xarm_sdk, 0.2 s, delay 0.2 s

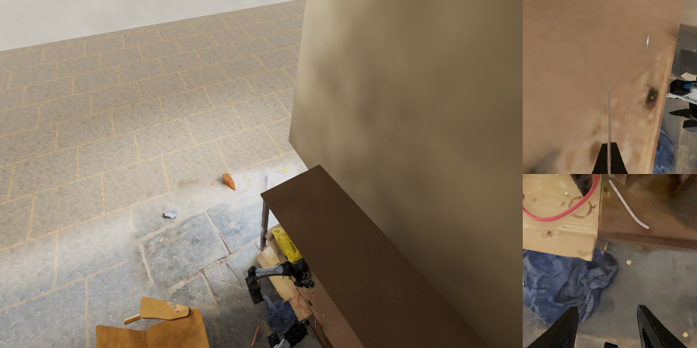R 196 -171 109, 47 13 -87, 26 -96 0, 54. L 331 26 353, 36 -66 -66, -87 -49 2, 5. Camera -125 -211 2218, 24 55 -80, 92 -40 0
right.set_servo_cartesian([195.9, -170.8, 109.4, -180.0, -29.3, 15.4])
right.set_gripper_position(498)
left.set_servo_cartesian([331.2, 26.4, 352.5, 178.5, -48.9, -59.8])
left.set_gripper_position(42)

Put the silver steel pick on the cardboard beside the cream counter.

right.set_servo_cartesian([195.9, -170.5, 109.5, -180.0, -29.3, 15.4])
right.set_gripper_position(495)
left.set_servo_cartesian([202.3, 56.1, 317.4, 178.5, -49.0, -57.9])
left.set_gripper_position(0)
